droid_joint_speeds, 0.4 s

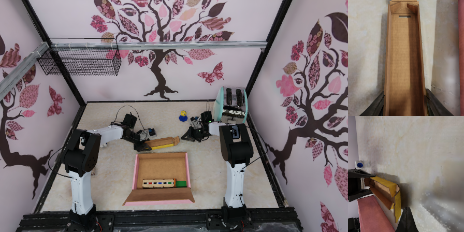R joints 7 122 74 -21 -49 15, 421 -129 30, 16 77 -61, 11 -63 -77, 0. L joints -18 120 76 -27 34 56, 386 73 18, 9 -61 -78, -99 -16 1, 52. Camera -143 -54 879, 65 -2 -76, -3 -100 0

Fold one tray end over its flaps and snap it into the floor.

[0.11, -0.03, -0.02, 0.09, 0.04, 0.14, 1.00, 0.00, 0.00, 0.00, 0.00, 0.00, 0.00, 0.47]
